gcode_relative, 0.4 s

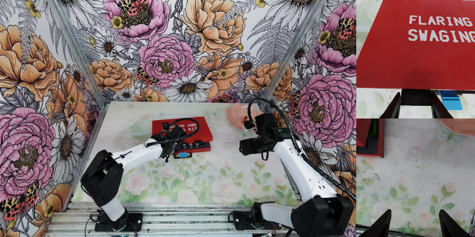R 268 -287 185, 34 6 -94, 17 -99 0, 68. L 331 97 117, 57 5 -82, 11 -99 1, 40. Camera -137 54 881, 65 -1 -76, -1 -100 1

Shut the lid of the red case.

T1 G91 G1 X0.0 Y0.0 Z0.0 A0.0 B0.0 C0.0 S67.8
T2 G91 G1 X-3.6 Y0.4 Z-23.9 A-0.1 B2.4 C0.2 S36.0
